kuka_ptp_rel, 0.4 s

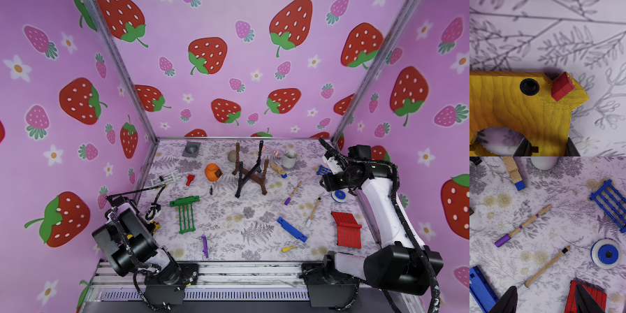R joints -10 73 70 -62 -11 -22, 295 -322 213, 45 11 -89, 25 -97 0, 50. L joints 44 83 38 -45 -1 65, 151 446 15, -1 0 -100, -37 -93 0, 29. Camera -124 55 882, 64 0 -77, 0 -100 -1

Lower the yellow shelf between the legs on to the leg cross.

R: GRIP(50.4)
L: PTP_REL {A1 -1.37, A2 -3.78, A3 5.04, A4 -8.55, A5 0.14, A6 -0.68}
L: GRIP(0.0)
